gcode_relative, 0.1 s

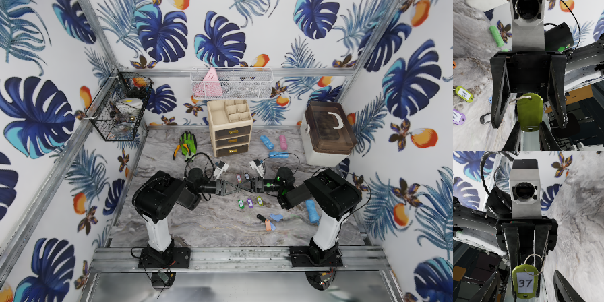R 252 -5 161, -1 100 0, 42 0 -91, 56. L 238 11 156, -8 -100 -3, -42 0 91, 20. Camera -131 62 892, 62 -1 -79, -1 -100 0

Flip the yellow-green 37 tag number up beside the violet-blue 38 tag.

T1 G91 G1 X-0.3 Y0.0 Z-0.5 A0.0 B0.0 C0.0 S56.2
T2 G91 G1 X0.0 Y0.0 Z0.0 A0.0 B0.0 C0.0 S13.6
